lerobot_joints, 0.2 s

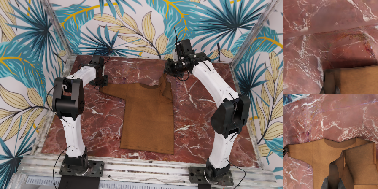R joints 23 114 111 -53 -11 33, 461 -79 210, 42 40 -81, -2 -89 -45, 11. L joints -2 120 88 -36 -5 -1, 480 301 42, 36 8 -93, 0 -100 -8, 11. Camera -126 31 884, 54 1 -84, 5 -100 2
{"right_j1.pos": 22.7, "right_j2.pos": 113.7, "right_j3.pos": 110.9, "right_j4.pos": -52.6, "right_j5.pos": -11.3, "right_j6.pos": 33.1, "right_grip.pos": 12, "left_j1.pos": -2.0, "left_j2.pos": 119.9, "left_j3.pos": 87.7, "left_j4.pos": -36.1, "left_j5.pos": -5.2, "left_j6.pos": -0.5, "left_grip.pos": 12}

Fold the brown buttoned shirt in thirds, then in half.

{"right_j1.pos": 27.6, "right_j2.pos": 117.7, "right_j3.pos": 114.2, "right_j4.pos": -49.4, "right_j5.pos": -10.0, "right_j6.pos": 39.4, "right_grip.pos": 0, "left_j1.pos": -2.0, "left_j2.pos": 119.9, "left_j3.pos": 87.7, "left_j4.pos": -36.1, "left_j5.pos": -5.2, "left_j6.pos": -0.5, "left_grip.pos": 0}
